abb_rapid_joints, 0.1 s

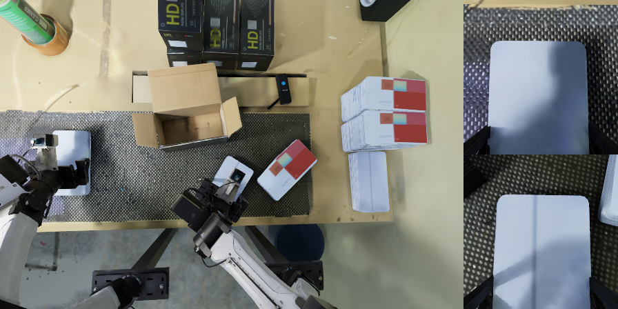R joints 51 104 58 -39 30 80, 266 -39 30, 44 -26 -86, -52 -86 -1, 90. L joints 33 101 53 -15 16 28, 349 399 29, 51 1 -86, 1 -100 0, 90. Camera 302 10 769, 9 -9 -99, -1 -100 9
T_ROB_R: MoveAbsJ [50.7,103.6,58.0,-39.1,30.5,80.4], vmax, fine, tool0;
T_ROB_R: g_MoveTo 90.1;
T_ROB_L: MoveAbsJ [32.6,101.1,52.8,-15.0,15.7,28.2], vmax, fine, tool0;
T_ROB_L: g_MoveTo 90.0;

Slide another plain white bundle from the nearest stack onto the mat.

T_ROB_R: MoveAbsJ [50.9,106.0,59.1,-39.1,31.5,80.5], vmax, fine, tool0;
T_ROB_R: g_MoveTo 49.1;
T_ROB_L: MoveAbsJ [32.8,103.2,52.6,-13.5,16.2,28.1], vmax, fine, tool0;
T_ROB_L: g_MoveTo 49.0;
